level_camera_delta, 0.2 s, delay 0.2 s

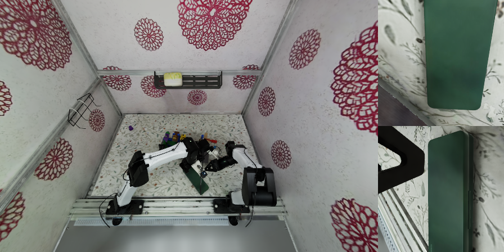R 118 778 306, -76 64 -10, 55 72 42, 40. L 21 774 323, 6 100 3, -79 7 -61, 86. Camera 887, 0 77 64, 100 0 0

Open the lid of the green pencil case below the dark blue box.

R499495485494497500499 L489511494497500506501
